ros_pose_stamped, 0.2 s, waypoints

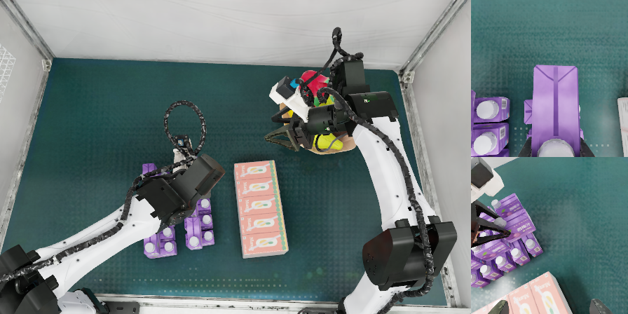R 399 -105 241, 11 82 -56, 93 -29 -24, 56. L 325 86 125, 61 4 -79, 11 -99 4, 29. Camera 40 -20 907, 39 0 -92, 3 -100 2
right_pose: {position: {x: 0.3992, y: -0.1050, z: 0.2410}, orientation: {x: -0.743, y: -0.477, z: -0.303, w: 0.358}}
right_gripper: {position: 0.0564}
left_pose: {position: {x: 0.3246, y: 0.0859, z: 0.1249}, orientation: {x: -0.945, y: -0.060, z: -0.321, w: 0.000}}
left_gripper: {position: 0.0293}

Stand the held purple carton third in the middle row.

right_pose: {position: {x: 0.3992, y: -0.1052, z: 0.2408}, orientation: {x: -0.743, y: -0.477, z: -0.302, w: 0.358}}
right_gripper: {position: 0.0572}
left_pose: {position: {x: 0.3327, y: 0.0947, z: 0.1143}, orientation: {x: -0.933, y: -0.075, z: -0.350, w: 0.036}}
left_gripper: {position: 0.0242}
